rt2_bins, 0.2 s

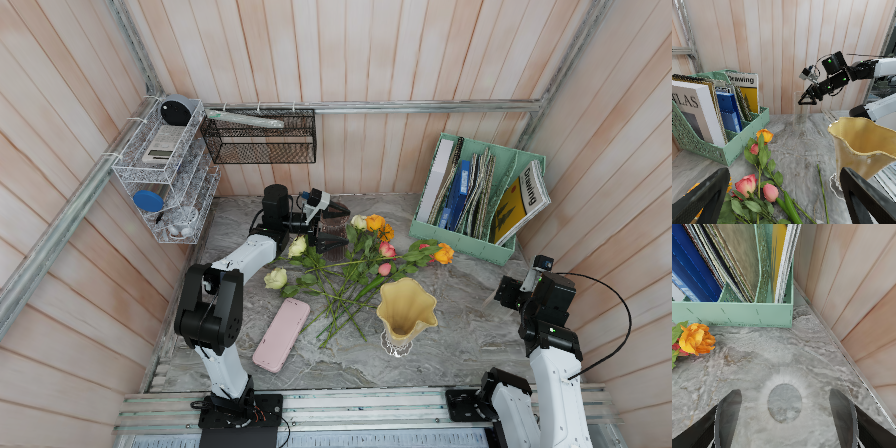R 244 -409 171, 76 -32 -57, -39 -92 0, 76. L 365 41 279, -9 -100 -2, -100 9 1, 92. Camera -130 68 895, 63 -1 -77, -2 -100 -1

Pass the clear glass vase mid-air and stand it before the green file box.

0 127 128 126 129 129 128 0 128 128 128 128 128 128 0
